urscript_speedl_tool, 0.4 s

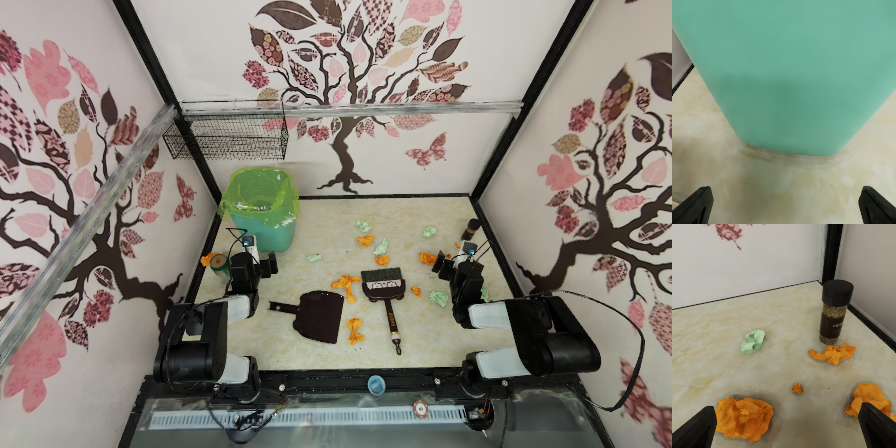R 385 775 484, 24 30 92, 96 5 -26, 92. L -276 780 500, -8 43 90, 100 1 8, 92. Camera 888, -1 77 63, 100 1 0

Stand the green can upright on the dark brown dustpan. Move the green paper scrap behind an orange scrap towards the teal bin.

speedl(in_tool([0.069, -0.103, 0.019, 0.27, -0.29, -0.28]), a=5) # right
rq_move(0) # right
speedl(in_tool([0.055, -0.057, -0.100, 0.12, -0.36, -0.09]), a=5) # left
rq_move(0) # left
